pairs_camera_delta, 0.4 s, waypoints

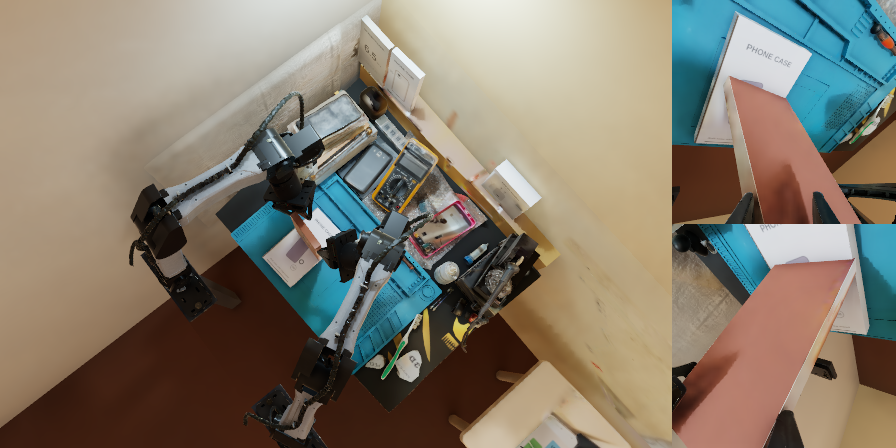R -31 60 1241, -68 -8 73, 19 94 28, 0. L -77 -22 1248, 25 57 79, 90 16 -40, 36. Camera 1392, 0 -21 -98

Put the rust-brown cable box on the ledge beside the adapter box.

R: position x=+9 y=+5 z=+3 rotation rx=+0.6 ry=+0.3 rz=-0.3 | L: position x=-3 y=-12 z=+8 rotation rx=+0.9 ry=+0.4 rz=-0.1 grip=-1
